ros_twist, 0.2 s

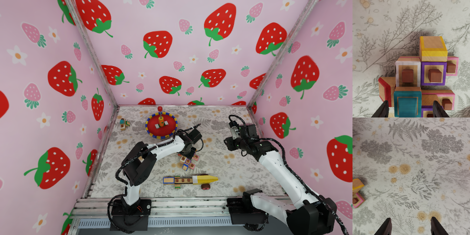R 297 -232 189, 61 16 -78, 26 -96 0, 43. L 276 4 77, 22 -13 -97, -50 -87 0, 49. Camera -114 86 904, 63 -2 -78, -2 -100 2

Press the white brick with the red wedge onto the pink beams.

right_twist: {linear: {x: 0.000, y: 0.000, z: 0.000}, angular: {x: 0.00, y: 0.00, z: 0.00}}
right_gripper: {position: 0.044}
left_twist: {linear: {x: -0.003, y: -0.004, z: -0.003}, angular: {x: 0.00, y: 0.00, z: 0.00}}
left_gripper: {position: 0.050}
